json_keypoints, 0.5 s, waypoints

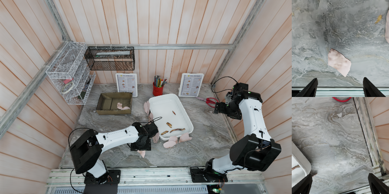R 294 -415 199, 24 -9 -97, -36 -93 0, 94. L 143 84 57, -1 0 -100, -1 -100 0, 73. Camera -110 52 879, 63 0 -78, -1 -100 -1
{"right": {"points": [265.6, -404.6, 315.1, 314.1, -362.1, 199.0, 273.7, -468.3, 198.8]}, "left": {"points": [143.6, 83.3, 176.6, 142.3, 37.3, 56.4, 143.5, 130.0, 56.8]}}

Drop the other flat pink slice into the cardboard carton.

{"right": {"points": [265.7, -404.5, 315.1, 314.3, -361.8, 199.0, 273.5, -468.6, 198.9]}, "left": {"points": [144.6, 82.6, 141.7, 142.9, 35.1, 22.0, 146.9, 128.9, 21.5]}}
